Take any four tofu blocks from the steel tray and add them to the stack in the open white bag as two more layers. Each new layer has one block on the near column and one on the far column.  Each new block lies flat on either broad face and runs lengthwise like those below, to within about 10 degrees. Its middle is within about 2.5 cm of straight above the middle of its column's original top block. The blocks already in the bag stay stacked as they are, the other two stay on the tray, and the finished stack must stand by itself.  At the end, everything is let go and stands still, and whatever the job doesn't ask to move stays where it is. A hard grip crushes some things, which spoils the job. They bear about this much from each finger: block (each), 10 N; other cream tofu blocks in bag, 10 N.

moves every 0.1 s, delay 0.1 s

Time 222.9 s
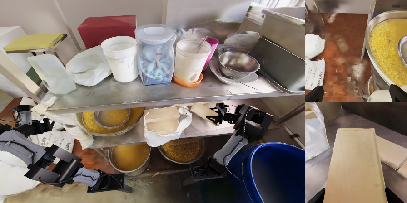C550 R599680374422534553555498583076 L353635338493555583600498510092

R494463472500513506500
R487464473500512507500
R483464475500511508500
R477465476500509509500
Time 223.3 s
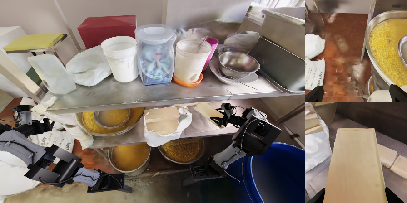C550 R597665363431534564567494574076 L353635338493555583600498510092

R474466478500508510500
R469469478500506511500
R465471478499505512500
R464476481498502512500
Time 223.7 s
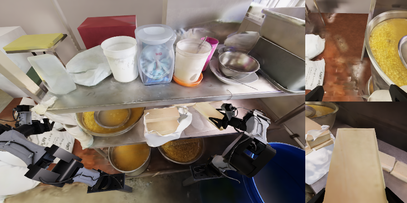C550 R588653355437532570572491569076 L353635338493555583600498510092

R463480484498500512500
R470487490497498512500
R470491491497496511500
R470492492498494509500
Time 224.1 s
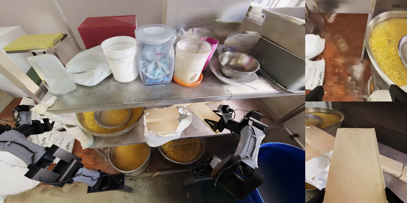C550 R577646347436530570573495569076 L353635338493555583600498510092

R473494494499494508500
R471493493500492506500
R470492494501491505500
R476494498501491504500
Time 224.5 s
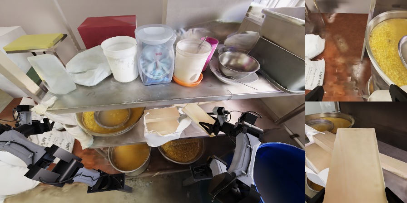C550 R567644342430529565568500573076 L353635338493555583600498510092

R474494498502489503500
R474494500503488502500
R479496503503490501500
R477497503504489499500
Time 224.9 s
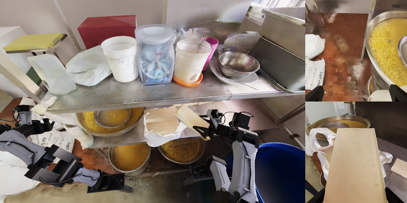C550 R553642333419526552556506583076 L353635338493555583600498510092

R476497505505488498500
R482499510505491497500
R480500512506491497500
R477500514508490497500
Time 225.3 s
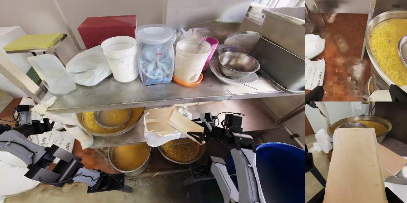C550 R544642327411525538542509590076 L353635338493555583600498510092

R469502514509487497500
R465500516510487498500
R465498522512489499500
R464497527514490500500
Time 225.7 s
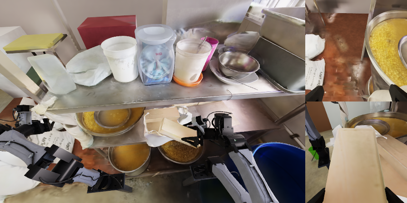C550 R533646320405526515519512597076 L353635338493555583600498510092

R465497534514492501500
R465498539515494501500
R468496543516497501500
R470495545517499502500
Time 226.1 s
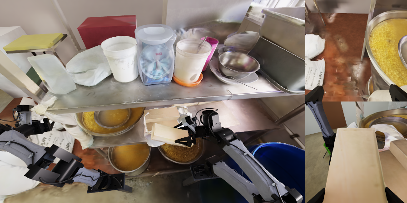C550 R523650321404528498503518598076 L353635338493555583600498510092

R478490547519501502500
R483485549520503503500
R488481546521504503500
R489477544523503504500
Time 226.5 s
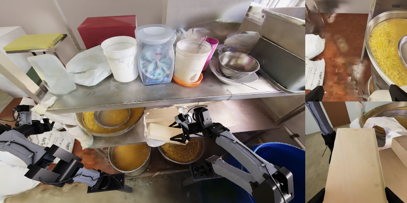C550 R519653326405530494501522598076 L353635338493555583600498510092

R490477543523503504500
R491479542522503504500
R492481540521503504500
R492481539521502504500
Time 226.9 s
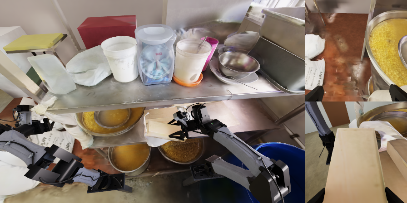C550 R518653329405530495501520598076 L353635338493555583600498510092

R491480539521502504500
R491480538521502504500
R492481534520502504500
R493481532520502504500
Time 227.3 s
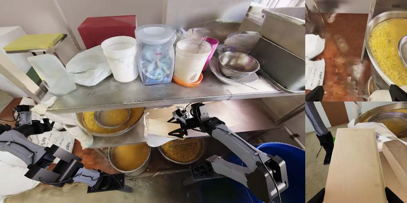C550 R518652332405530495501519598076 L353635338493555583600498510092

R493481530520502504500
R493482530519502504500
R493482530519502504500
R493483529519502504500
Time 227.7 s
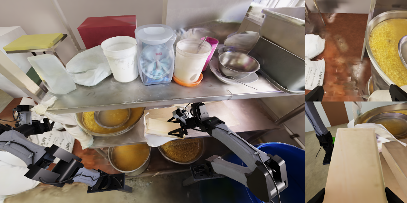C550 R518652332405530496501518598076 L353635338493555583600498510092

R494483527518502504500
R495484522517502504500
R496486517515502504500
R497488514513502503500
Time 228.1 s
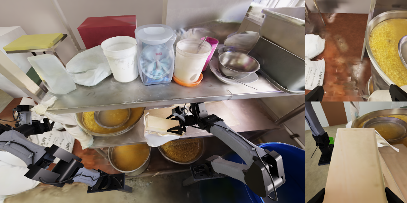C550 R517650336404529498501510599076 L353635338493555583600498510092

R497490511510502503500
R498493508507501502500
R498494506505501502500
R499497504503501501500
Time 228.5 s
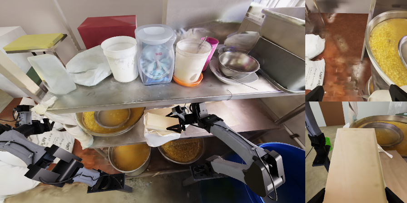C550 R516648339404527501502504600076 L353635338493555583600498510092

R499498503
hold
hold
hold
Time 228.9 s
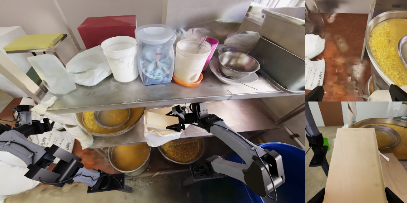C550 R516647339403526502502501600076 L353635338493555583600498510092

hold
hold
hold
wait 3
R500505499499500498500
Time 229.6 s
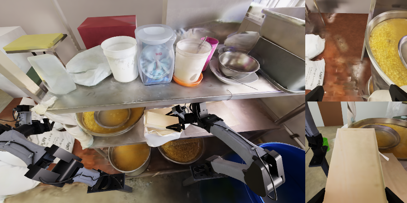C550 R516648340404526502503501600076 L353635338493555583600498510092

R500509499499500496500
R499515499499500491500
R499521498499499487500
R498524497499499484500
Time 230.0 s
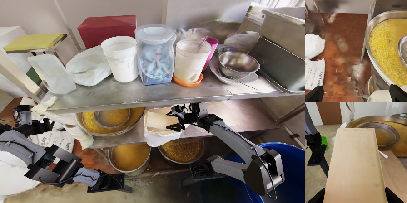C550 R516649341405529504504501600076 L353635338493555583600498510092

R498525494499498482500
R500519492498498486500
R501518492498497487500
R501516491498497489500
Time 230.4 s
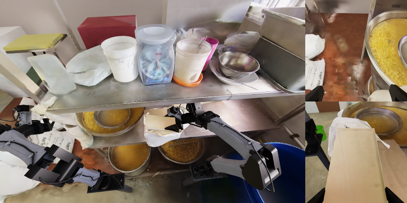C550 R515655342410543504505501600076 L353635338493555583600498510092

R500515491498497489500
R501519491497498490500
R503521492496499490500
R503524493496499490500
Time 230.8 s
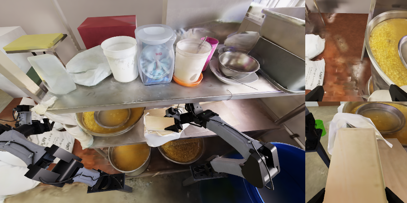C550 R514656341411546503503498600076 L353635338493555583600498510092

R504523493495500491500
R504523493495500491500
R505523493495500492500
R505522493495500492500
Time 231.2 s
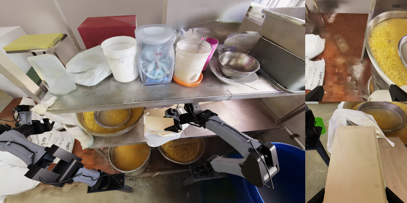C550 R514657341412548503502497600076 L353635338493555583600498510092

R505522493494500492500
R505521493494501492500
R505521493494501492500
R505520492494501493500
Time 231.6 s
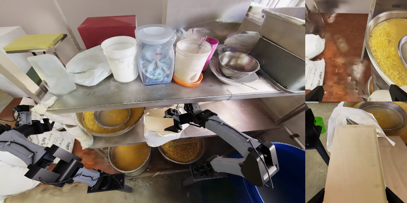C550 R514658341412548503502497600076 L353635338493555583600498510092

R505520493495501493500
R505519493495500493500
R505517493494500494500
R504513494495500496500
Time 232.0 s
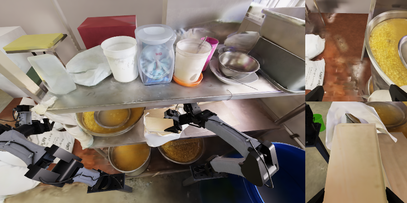C550 R514661341415553503503500600076 L353635338493555583600498510092

R502505494
R501500494
R501500495
R501500495
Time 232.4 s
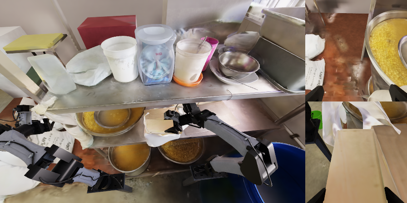C550 R515662341416555503503500600076 L353635338493555583600498510092

R501501495
R501500495
R500500495
R500500496
R500500496
R500500496
R500500496
R500500497
R500500497
R500500498
R500500498
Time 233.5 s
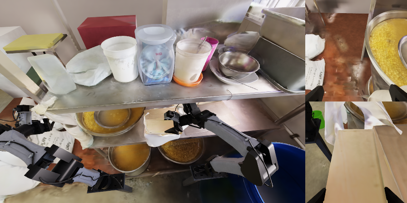C550 R515662340416554502502500600076 L353635338493555583600498510092

R500500498
R500500498
hold
hold
hold
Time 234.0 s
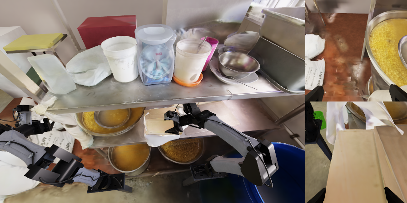C550 R515662339416554501502501600076 L353635338493555583600498510092

hold
R500501500500501500514
R500501500500501500511
R501502503501501499506
R502507506502502497500
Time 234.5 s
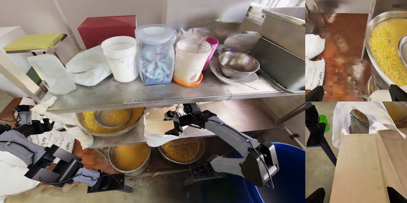C550 R514660338414551499500503600087 L353635338493555583600498510092

R502508506502502496500
R502508506502502496500
R504506504504502500504
R504503502507502504500
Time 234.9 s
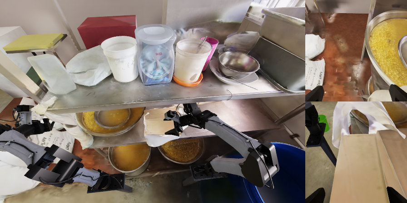C550 R515661338414552499501503600089 L353635338493555583600498510092

R509494499513502509500
R512485497517502513500
R524486493519504509500
R531489489521505506500
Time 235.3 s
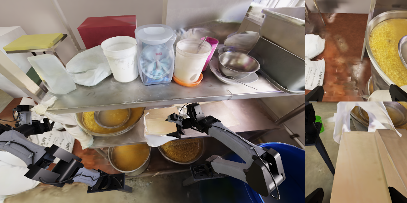C550 R518662337411546507504492600091 L353635338493555583600498510092

R528491490519504503500
R531495490518506499500
R535500492515509496500
R536504492513510495500
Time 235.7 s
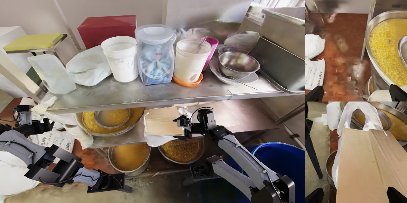C550 R528659334411540523513475596091 L353635338493555583600498510092

R530504498508509495500
R523504504503507494500
R514502513501507496500
R507499519500508497500
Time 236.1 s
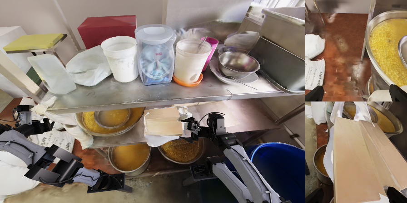C550 R538660334416540536523466591091 L353635338493555583600498510092

R504494525502510498500
R505491531503513498500
R505486534505514499500
R505484536506514500500
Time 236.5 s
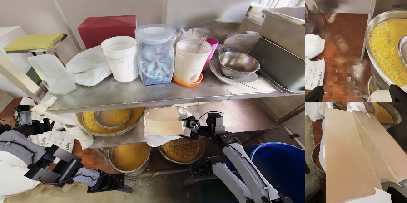C550 R539662338420544540529469591091 L353635338493555583600498510092

R506482538507515500500
R507479543509517499500
R508478537511518499500
R509476531512518499500
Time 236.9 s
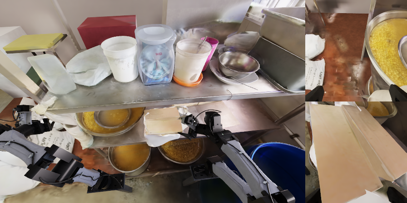C550 R539664342424547545536474589091 L353635338493555583600498510092

R510476516512515499500
R510477503512512499500
R514475493507513503500
R516479485500515507500
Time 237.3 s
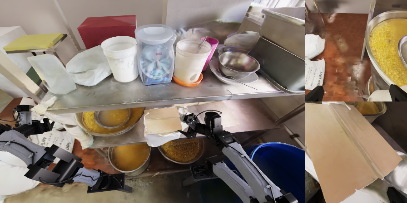C550 R540660343429545555545469584091 L353635338493555583600498510092

R520485482492517510500
R522488482488519511500
R520490488489516509500
R522483489491518510500
